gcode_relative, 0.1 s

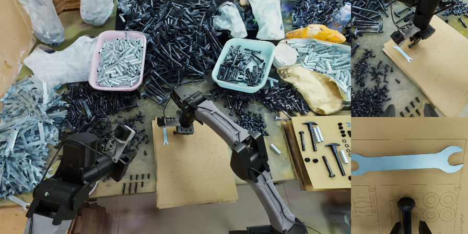R 435 3 36, 3 23 -97, 100 -2 3, 21. L 268 175 268, 55 -49 -68, -66 -75 0, 34. Camera 46 48 870, 48 -3 -88, -8 -100 -1

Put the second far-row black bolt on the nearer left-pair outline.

T1 G91 G1 X5.0 Y1.1 Z15.5 A1.3 B-2.0 C-0.7 S20.4
T2 G91 G1 X0.0 Y0.0 Z0.0 A0.0 B0.0 C0.0 S34.1
